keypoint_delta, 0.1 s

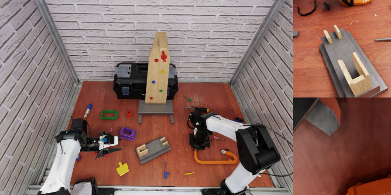R 279 871 341, -3 99 -17, 99 0 -17, 16. L -116 706 296, 88 44 18, 8 25 -97, 36. Camera 887, 1 78 63, 100 -1 0

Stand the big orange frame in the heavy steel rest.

R500495499516501499485501505 L500500500500498504501501496
